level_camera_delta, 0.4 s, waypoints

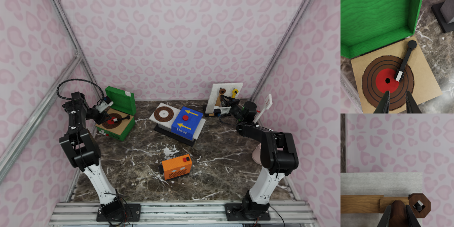R 310 656 657, -45 2 89, 0 -100 2, 20. L -363 728 573, 41 79 46, 72 3 -69, 23. Camera 887, 0 77 64, 100 0 0

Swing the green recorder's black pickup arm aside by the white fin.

R500500500500500500488 L503503503501503495499
